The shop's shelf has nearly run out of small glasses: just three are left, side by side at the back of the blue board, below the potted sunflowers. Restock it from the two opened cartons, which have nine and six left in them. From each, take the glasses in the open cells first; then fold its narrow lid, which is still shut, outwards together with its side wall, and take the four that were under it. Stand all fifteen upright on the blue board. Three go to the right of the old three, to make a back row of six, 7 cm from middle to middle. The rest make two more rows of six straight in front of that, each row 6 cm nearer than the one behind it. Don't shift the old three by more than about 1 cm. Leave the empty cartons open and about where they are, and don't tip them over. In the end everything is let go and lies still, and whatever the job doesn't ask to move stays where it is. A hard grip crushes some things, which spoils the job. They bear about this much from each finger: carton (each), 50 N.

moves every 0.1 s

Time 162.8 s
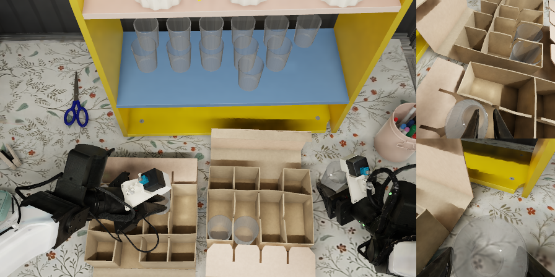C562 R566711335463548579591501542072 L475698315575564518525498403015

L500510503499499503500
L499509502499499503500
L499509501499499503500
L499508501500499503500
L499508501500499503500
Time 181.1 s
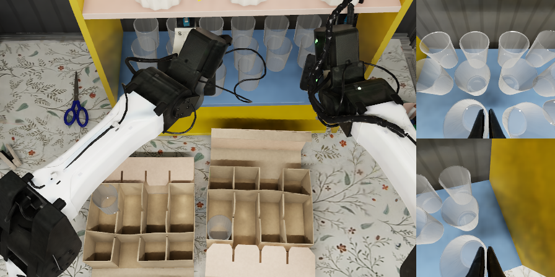C562 R558664377519563575597499476005 L488665376498564577600500502004

hold
hold
hold
R500500500500500501514 L500499499500500500514
R500500500500500501509 L500499499500500500510
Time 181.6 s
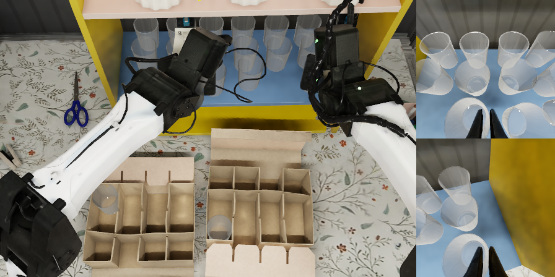C562 R558664377520563575597499475008 L488665376498564577600500502007

R499500499499500500505 L499500499500500500506
R499501499
R499501499
R499501499 L499501498
R499501499 L499501498
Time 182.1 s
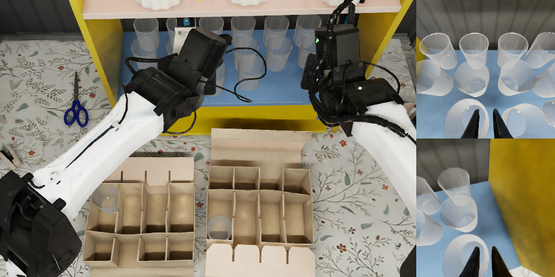C562 R558664377520563575597499475014 L488664377499563577600500502015

R499497497 L498496496498500501500
R499492495497500500500 L497492495497500502500
R497489483499501500500 L498488483499499501500
R494487472501502501500 L500483473502498498500
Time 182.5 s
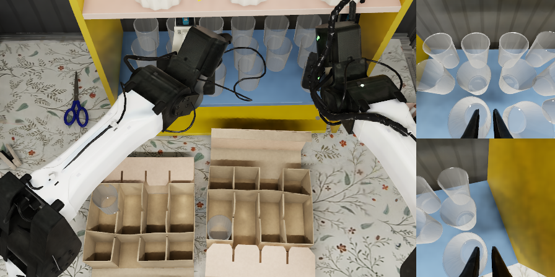C562 R559663376521564574597498475014 L487664375498565576600501502015

R498489453500501500500 L498485455501497499500
R500483438 L500480443502497498500
R480481452509495501500 L500479439505513496500
R457483471516491501500 L497485438506528496500
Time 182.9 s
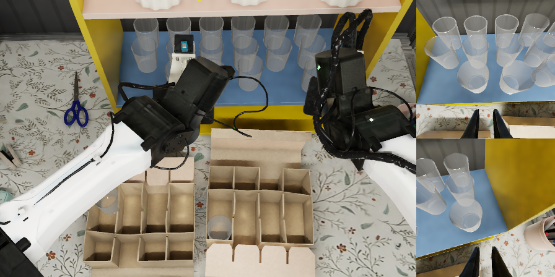C562 R555660360519562576597498478014 L486662356503565576600502495015

R434496489518486501500 L485497441505541497500
R427504499518485502500 L483498449506549496500
R430505505517486503500 L479506451505551497500
R432506510516487503500 L478514447503553498500
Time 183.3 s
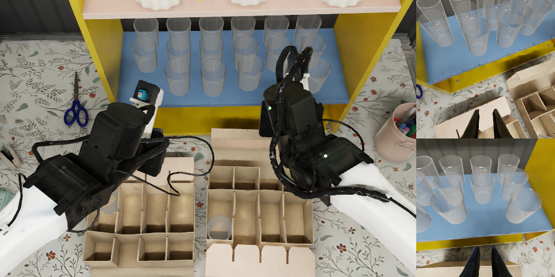C562 R532664358504552585600500496014 L472667337532566568591501458015

R450514513509491501500 L480517441503554498500
R467521513503495499500 L479518437502555497500
R486513509 L478517433503556496500
R493502506 L476519429502556495500
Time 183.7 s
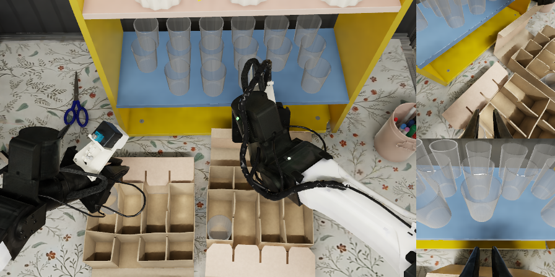C562 R521672360499552585600498502014 L459673325554565553569501428015

R497491504504500502500 L475521425503556496500
R497488504504500502500 L475521422503556495500
R498489503504500502500 L482530454503541497500
R498490503504500502500 L485539486503526499500
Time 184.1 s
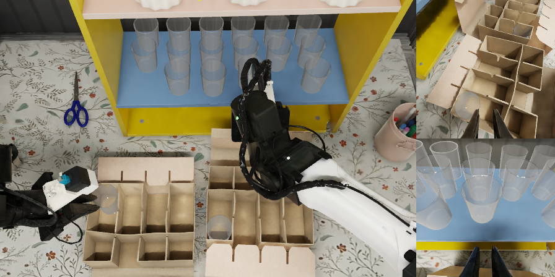C562 R521672361499551586600498502014 L444684310569568525532502405015

R498491502503500502500 L495535502500513497500
R498493501 L505528505497504495500
R499495500 L509513502497501495500
R499495500 L508503501498501495500
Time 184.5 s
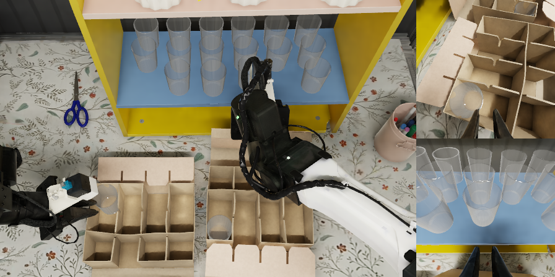C562 R521671362499550587600499502014 L442694311570569521526502404014

R499496500 L508498499498501495500
R500497500 L508498497496500494500
L508498496496500494500
L508498495495501494500
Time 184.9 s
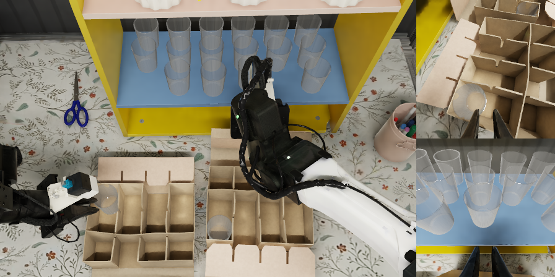C562 R521670362499549587600500502014 L442694312570568521526503404014

L507498494495501495500
L505498495496500496500
L503497497498500497500
L502497498
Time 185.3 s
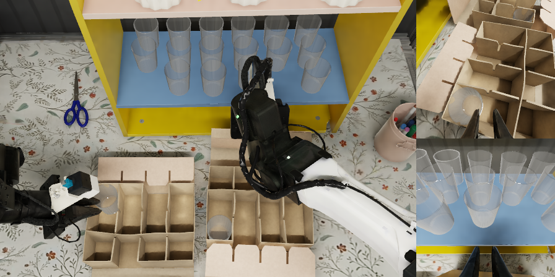C562 R521670362499549587600500502014 L444694312573566519526499403014

L501498498
hold
hold
hold
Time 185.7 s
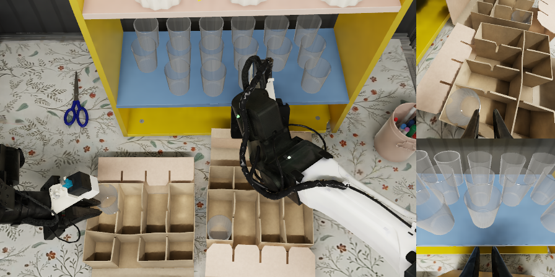C562 R521670362499549587600500502014 L444694311573565519526498403014

hold
hold
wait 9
R500501499500499499540 L499503505501499501500
R500501499500499499540 L499506510502497501500
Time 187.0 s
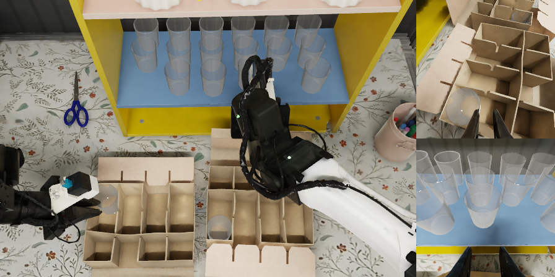C562 R521670362498549587600500502042 L444693311573565519526499404014

R498503505500499500530 L502510513502497501500
R497504511500499500509 L505514514501497501500
R495505517500499500505 L508518511
R494507522 L507519509
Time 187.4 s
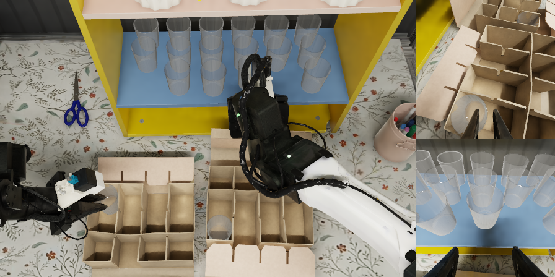C562 R520669363497549587600499504061 L447695314574564521527500404014

R494509526 L505518507
R495511526 L504517506499499502500
R495510525 L501516503
R495509525 L500515500498500502500
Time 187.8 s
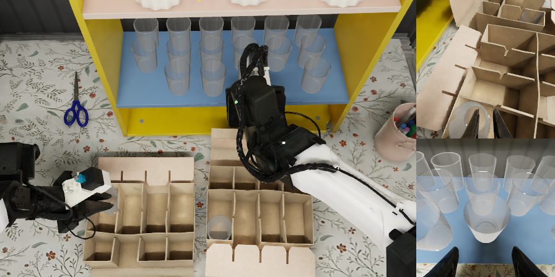C562 R519671369497549587600499503061 L448698316574564521527500404014

R496509526 L498513499497499502500
R496509526 L498512498497499502500
R497510525 L498511498
R497510524 L498511499
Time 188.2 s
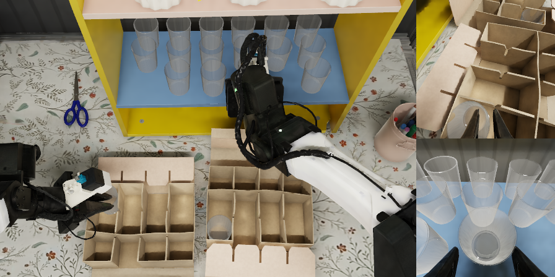C562 R519673375497549587600499503061 L448698315574564521527500404014

R497509518 L498511499
R497508513 L498511499
R497507508 L499509499
R497506508 L499505500
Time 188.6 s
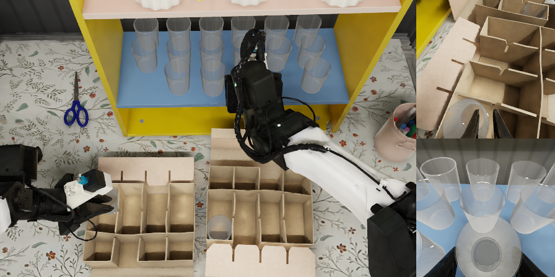C562 R519673378497549587600499504061 L448700315573566520528498404014

R498506506
R499504504
R500501502
hold
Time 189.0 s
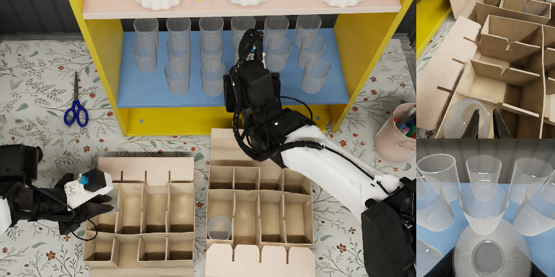C562 R518675379497549587600499504061 L448701315572566520528499404014

hold
hold
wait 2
R501501500500501500494 L501500499500500499495
R501501500500501500494 L501500498500500499495
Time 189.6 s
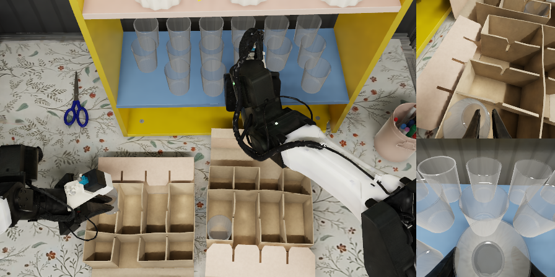C562 R518674379497549587600500504059 L448701315572566520528499404012

R500501500500501500487 L501500499500500499492
R500501500500501500487 L501499498500500499494
R501500500500501500487 L500500498499500500495
R500500499500501500493 L499500498499500500495
